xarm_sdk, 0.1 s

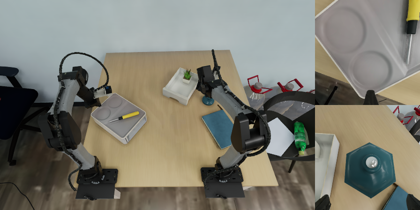R 419 -294 186, 61 -38 -70, -49 -87 5, 93. L 326 314 172, 13 -22 -97, -93 -36 -4, 0. Camera -195 -15 930, 56 2 -83, -1 -100 -3
right.set_servo_cartesian([418.6, -293.9, 186.4, 176.0, -45.6, -26.2])
right.set_gripper_position(845)
left.set_servo_cartesian([326.3, 313.9, 171.8, -177.8, -14.6, -69.4])
left.set_gripper_position(0)

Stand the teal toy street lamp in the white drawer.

right.set_servo_cartesian([418.7, -297.0, 194.8, 178.9, -46.9, -27.2])
right.set_gripper_position(850)
left.set_servo_cartesian([326.3, 313.9, 171.9, -177.7, -14.6, -69.4])
